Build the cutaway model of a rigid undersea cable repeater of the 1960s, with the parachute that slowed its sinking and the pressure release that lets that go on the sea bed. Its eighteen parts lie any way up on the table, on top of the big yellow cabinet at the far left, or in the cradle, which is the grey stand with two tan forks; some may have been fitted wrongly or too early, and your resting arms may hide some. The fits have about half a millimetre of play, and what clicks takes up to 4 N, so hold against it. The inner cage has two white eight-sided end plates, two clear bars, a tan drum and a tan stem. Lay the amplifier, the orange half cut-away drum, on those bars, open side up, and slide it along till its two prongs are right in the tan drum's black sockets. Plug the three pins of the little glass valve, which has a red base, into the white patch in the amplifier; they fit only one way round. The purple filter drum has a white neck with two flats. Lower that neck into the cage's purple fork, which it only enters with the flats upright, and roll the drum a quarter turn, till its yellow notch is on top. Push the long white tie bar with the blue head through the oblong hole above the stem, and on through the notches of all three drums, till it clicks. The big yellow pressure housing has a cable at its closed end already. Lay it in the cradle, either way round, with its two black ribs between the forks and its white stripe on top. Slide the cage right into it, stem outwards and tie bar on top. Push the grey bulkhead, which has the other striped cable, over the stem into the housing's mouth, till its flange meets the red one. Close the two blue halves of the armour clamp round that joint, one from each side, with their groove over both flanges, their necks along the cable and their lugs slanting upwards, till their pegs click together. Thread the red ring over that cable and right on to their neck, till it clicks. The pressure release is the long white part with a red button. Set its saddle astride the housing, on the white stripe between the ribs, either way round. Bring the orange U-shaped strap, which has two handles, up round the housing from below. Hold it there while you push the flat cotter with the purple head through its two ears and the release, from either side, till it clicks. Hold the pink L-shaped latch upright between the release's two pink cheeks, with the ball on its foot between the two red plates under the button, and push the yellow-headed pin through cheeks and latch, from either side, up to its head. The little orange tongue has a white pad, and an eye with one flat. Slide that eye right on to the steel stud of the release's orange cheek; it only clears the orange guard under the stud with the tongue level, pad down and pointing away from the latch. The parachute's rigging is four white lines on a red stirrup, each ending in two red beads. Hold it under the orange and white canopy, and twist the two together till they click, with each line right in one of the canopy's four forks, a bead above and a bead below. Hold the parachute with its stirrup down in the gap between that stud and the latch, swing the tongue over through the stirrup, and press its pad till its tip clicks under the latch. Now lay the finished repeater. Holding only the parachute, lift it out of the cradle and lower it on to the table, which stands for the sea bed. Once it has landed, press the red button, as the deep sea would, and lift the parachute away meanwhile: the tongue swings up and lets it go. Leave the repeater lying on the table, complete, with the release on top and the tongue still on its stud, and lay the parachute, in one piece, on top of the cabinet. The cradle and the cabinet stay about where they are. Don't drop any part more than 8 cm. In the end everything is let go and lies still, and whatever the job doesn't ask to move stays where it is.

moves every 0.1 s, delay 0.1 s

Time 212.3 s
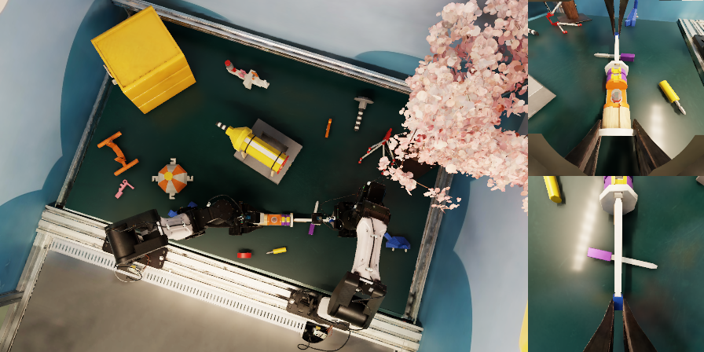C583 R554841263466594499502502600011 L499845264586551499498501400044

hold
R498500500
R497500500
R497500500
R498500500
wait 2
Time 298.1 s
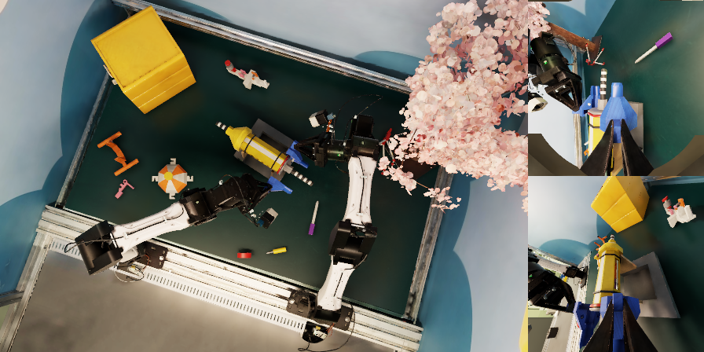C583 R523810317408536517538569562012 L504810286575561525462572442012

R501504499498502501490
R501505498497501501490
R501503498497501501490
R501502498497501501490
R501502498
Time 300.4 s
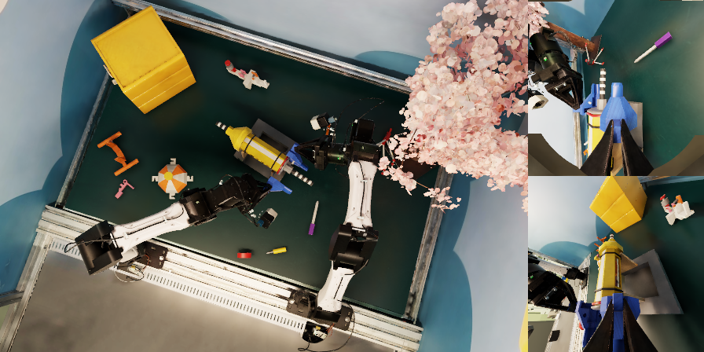C583 R523811315408535519539571559012 L504811286575561525462571442012

R498500501
R499500500
R499500500
R499500500
R498501498
R498501498
R499501498
R499499498
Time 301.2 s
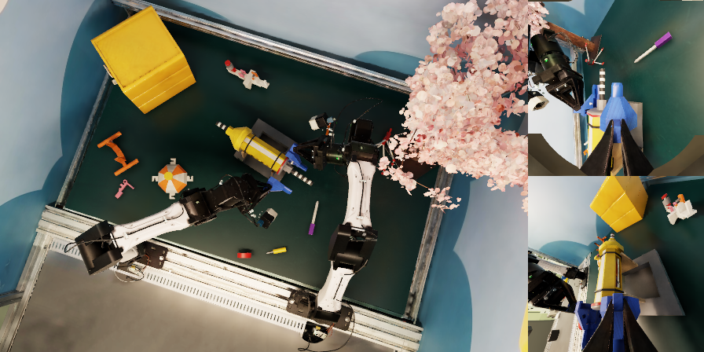C583 R522811315408535518539571559012 L504811286575561525462571442012

R499499498
R499499498
R499499498
R499499499
hold
hold
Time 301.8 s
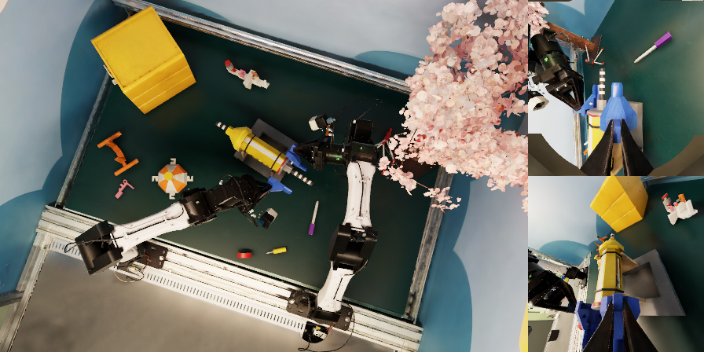C583 R522811315408535518539570560012 L504811286575561525462571442012

R499499498
R498499497
R498499497
R499500499
hold
hold
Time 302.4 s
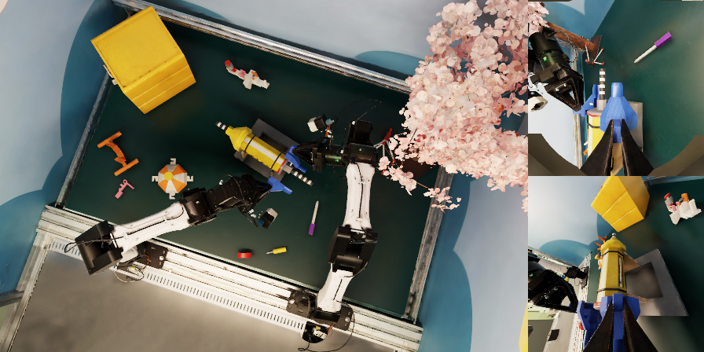C583 R521811314408535518539570560012 L504811286575561525462571442012

hold
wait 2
R500501500
R499501498
R499501498
hold
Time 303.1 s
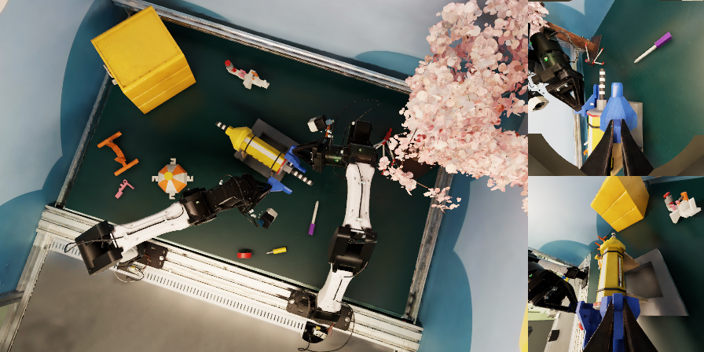C583 R521811313408535518539571559012 L504811286575561525462571442012

R500498500
R500498500
R500498500
R500498500
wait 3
R500500499
R499500498
R499500498
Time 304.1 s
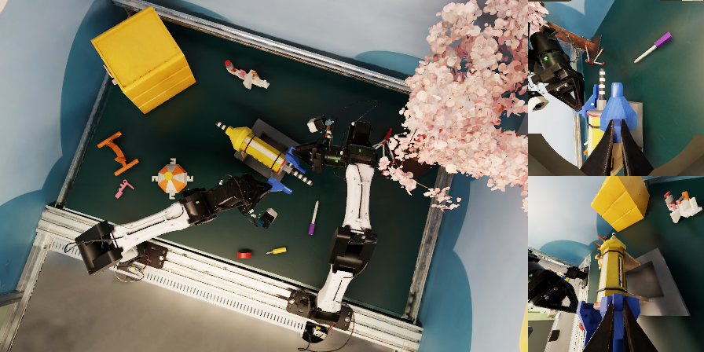C583 R521811313408535518539570560012 L504811286575561525462571442012

R499500498
hold
R500502499
R500502499
R500502499
R500502500
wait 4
R499501498
R498502497
R498501497
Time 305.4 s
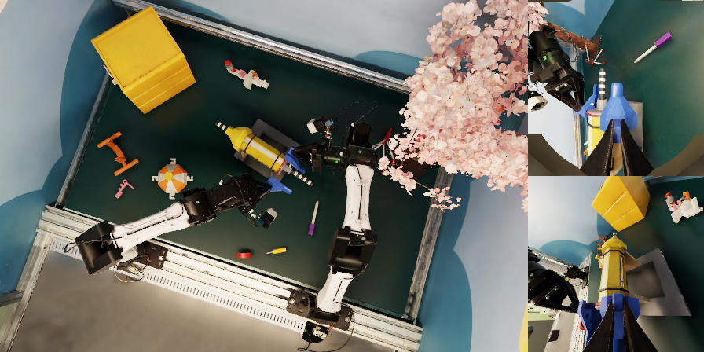C583 R521811312408535518539570559012 L504811286575561525462571442012

R499499499
hold
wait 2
R499499499
R498499497
R498499497
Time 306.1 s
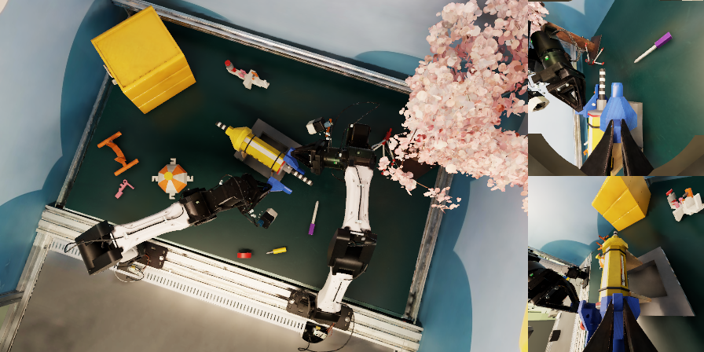C583 R520811312408535518538571559012 L504811286575561525462571442012

hold
hold
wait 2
R500500500
R499501498
hold
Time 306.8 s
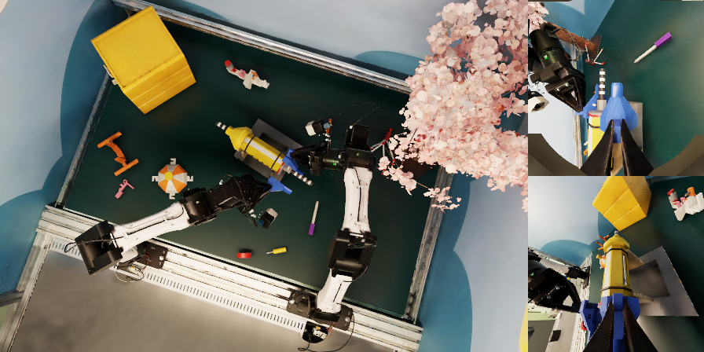C583 R520811311408535518538571559012 L504811286575561525462571442012

hold
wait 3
R499500499
R499500498
R499500498
hold
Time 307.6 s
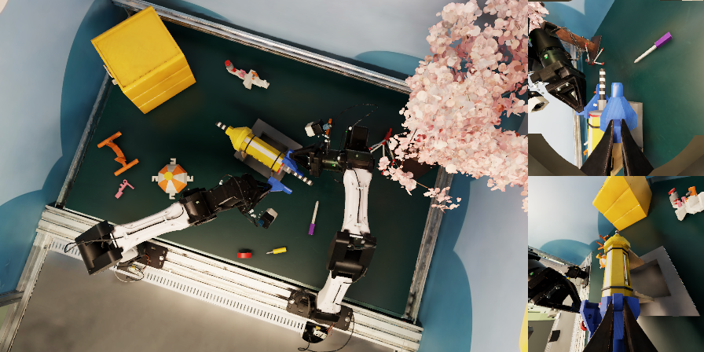C583 R519811310408535518539570560012 L504811286575561525462571442012

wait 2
L502500503
L505500507
L504500506
L504500507
L503501507
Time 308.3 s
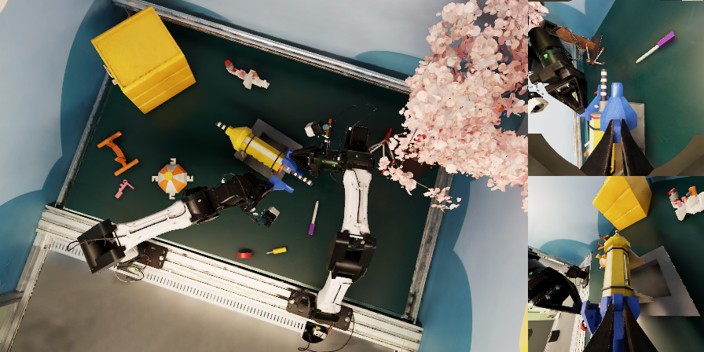C583 R519811310408535518539570560012 L506811287575561525462571441012

L504500507
L504501508
L505500508
L505500508
L503500506
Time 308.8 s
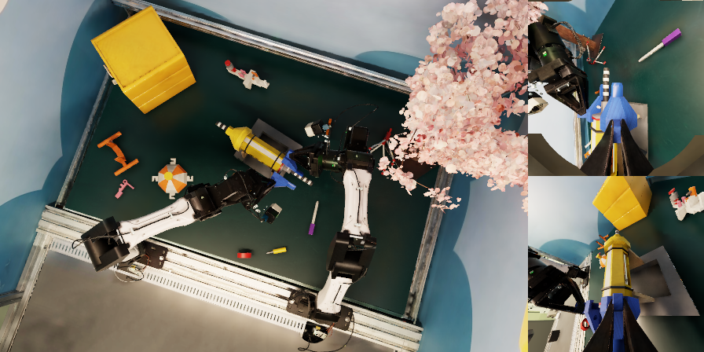C583 R519811310408535518539570560012 L507811289575561525462571441012

L501501503
hold
hold
hold
hold
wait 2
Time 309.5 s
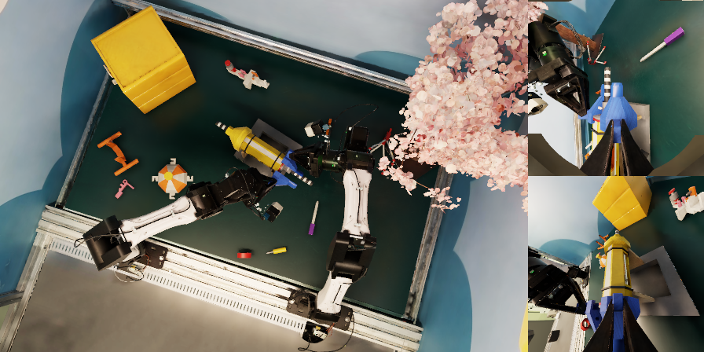C583 R519811310408535518539570560012 L508811290575561525461571441012

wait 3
L500499502
L500500504501501499490
L500500503
L500500502
hold
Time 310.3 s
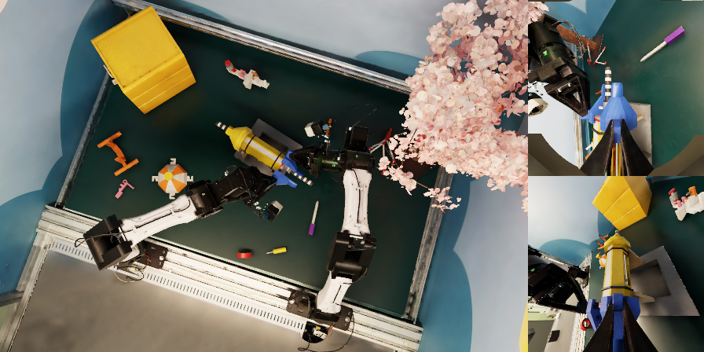C583 R519811310408535518539570560012 L508811291576561524461571442012

hold
hold
hold
hold
hold
L500502501
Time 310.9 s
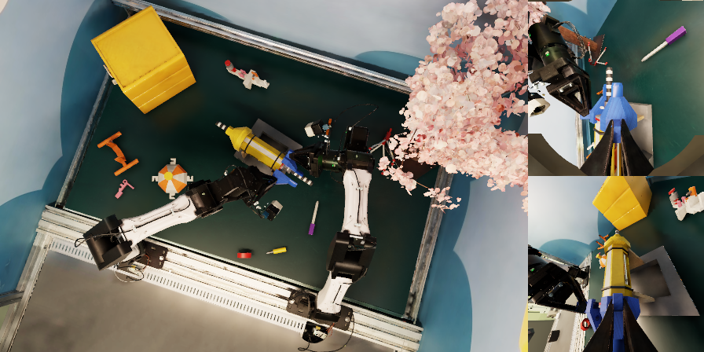C583 R519811310408535518539570560012 L508811291576560524462572442012

L499503500
L499503500
L499503500
L499503500
L499503500
L499503500
L499502500
L499502500
L499502499
L499502499
L499502499
L499502499
L499502499
hold
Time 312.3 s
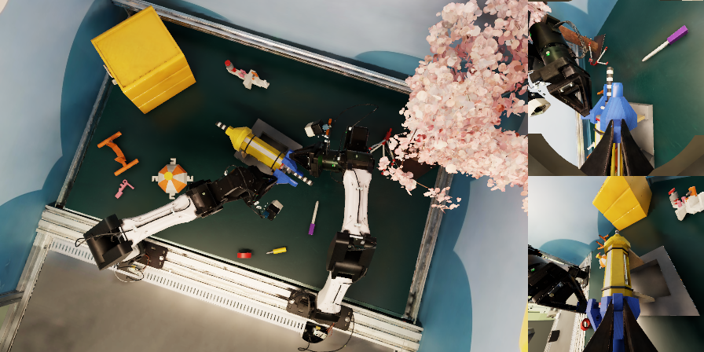C583 R519811310408535518539570560012 L508811291576560525462572443012

hold
hold
L500501501
L501501502
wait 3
L500499502
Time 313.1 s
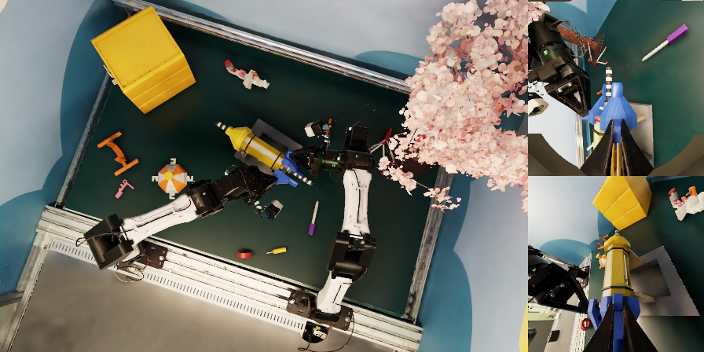C583 R519811310408535518539570560012 L508811291576560525462572442012

L500498502
L500498502
L500498501
L500497501
L500497501
L500498501
L500498501
L500498501
L500498501
L501498501
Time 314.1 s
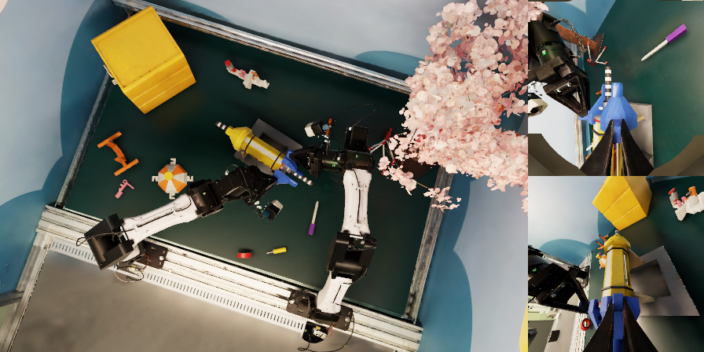C583 R519811310408535518539570560012 L508812291576561524461572442012

L501498501
L501498501
L501498501
L501498501
L501498501
L501498501
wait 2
L501499502
L502499503
L502499503
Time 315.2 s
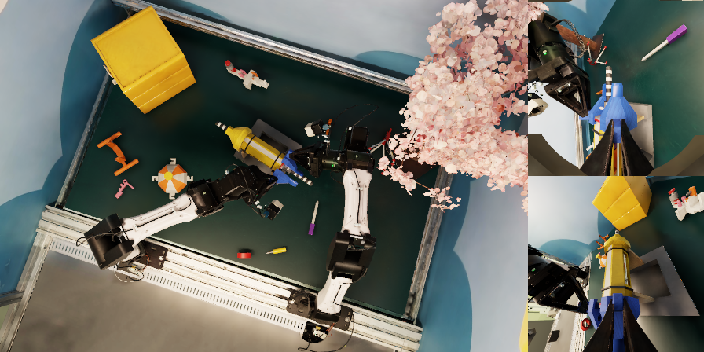C583 R519811310408535518539570560012 L508811291576561524461572442012

L501500502
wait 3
L501501501
L502501503
L502501503
L501500502
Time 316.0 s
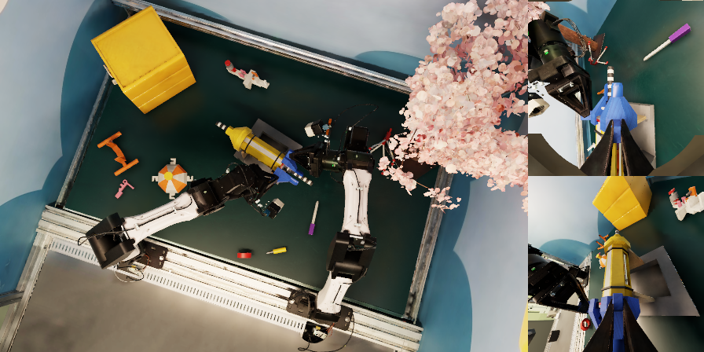C583 R519811310408535518539570560012 L509811292576560524461572442012

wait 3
L501500501
L502500503
L502500503
L501500502
hold
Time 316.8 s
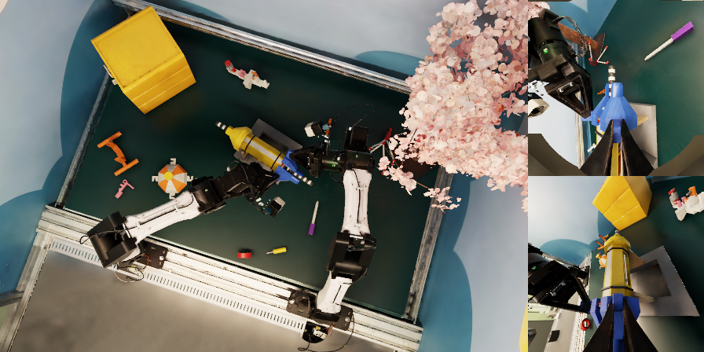C583 R519811310408535518539570560012 L510811293576560524461572442012

hold
hold
L501500501
L502500502
L502499502
L501499502
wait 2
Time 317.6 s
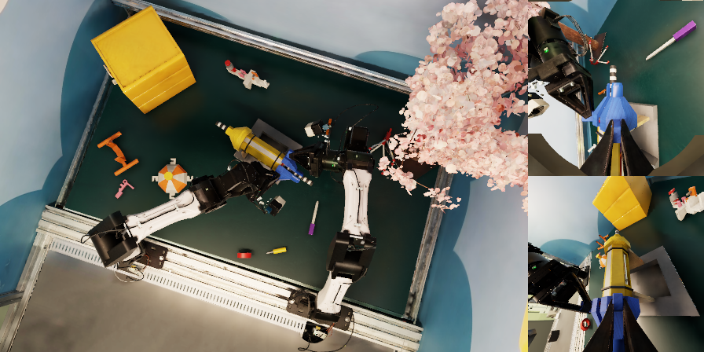C583 R519811310408535518539570560012 L510811294576560524461572442012

hold
L501500502
L502500505
L504500507
L504500507
R498500499499500500490 L503497507501499499490
R496500497497500501490 L503495508502498498490
R495500495496499502490 L502492510504498497490
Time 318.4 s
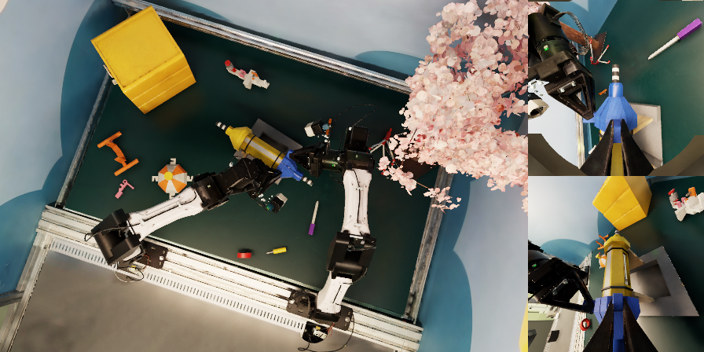C583 R519811310408535518539570560012 L511811296576560524461572442012

R494500494495499502490 L503489513505497497490
R492500492494499502490 L503488515505496496490
R491500491493499503490 L503486516506495495490
R491500491493499503490 L503485517506495495490
R490500489492498503490 L503483519507495494490
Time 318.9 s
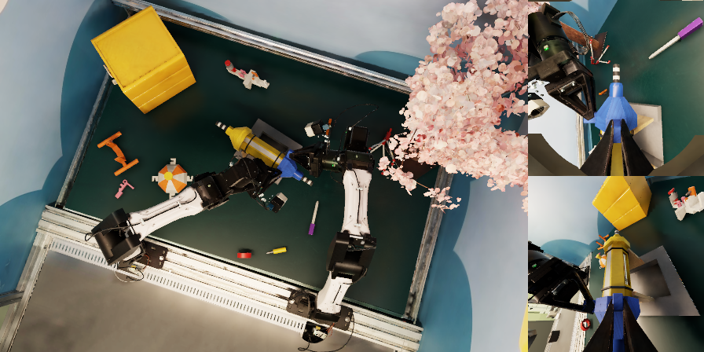C583 R519811310408535518539570560012 L511811296576560524461572442012

R488500488491498504490 L503481521508494494490
R488500487491498504490 L504480522508494493490
R488500488491498504490 L504480522508494493490
R488500487491498504490 L504480522508494493490
R488500487491498504490 L504480522508494493490
R488500487491498504490 L504480522508494493490
R488500487491498504490 L504480522508494493490
R488500487491498504490 L504480522508494493490
R488500487491498504490 L504480522508494493490
R488500488491497504490 L504480522508494493490
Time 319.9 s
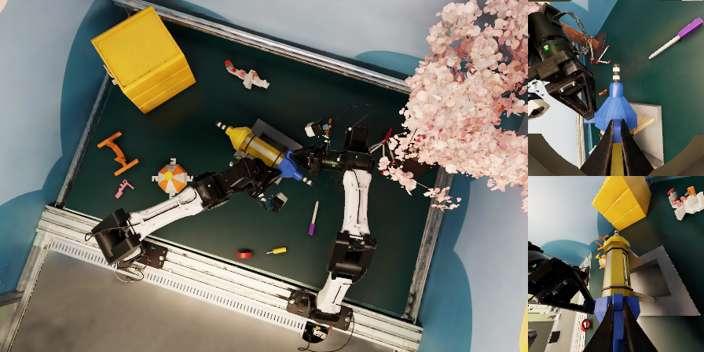C583 R519811310408535519539570559012 L511811296576560524461572443012

R488500487491497504490 L504480522508493493490
R488500488491498504490 L504480522508494493490
R491500490493498503490 L503484518506495495490
R492500492494498503490 L502487514505496496490
R494500493496499502490 L502489512504497496490
R494500494496499502490 L502490512504497497490
R495500495497499502490 L501492509503497497490
R496500496497499501490 L501493507502498498490
R497500497498499501490 L500496505
R498500499499499500490 L500498503501499499490
R499500500500499500490 L499499501500500500490
R499500500500499500522 L499499502500499500522
R499500499500499500522 L500499502500499500522
R499500500500499500518 L500499501500499500518
L501501497
R500499502 L502502493
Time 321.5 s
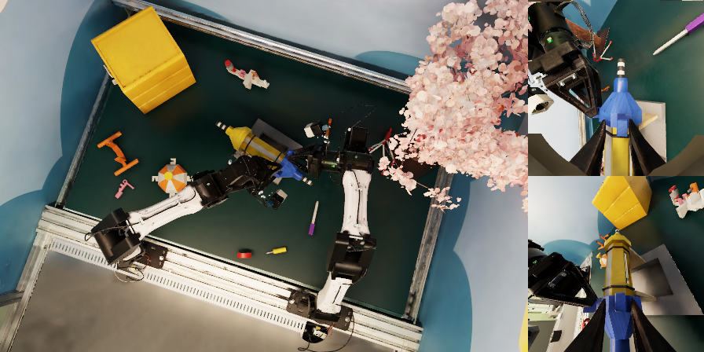C583 R519811309408535518539571559032 L511810299576560527463573442032

R501500502 L502502493
R501501502 L502502493
R500502502 L501502495
R500503501 L500502496
R500503501 L500502496
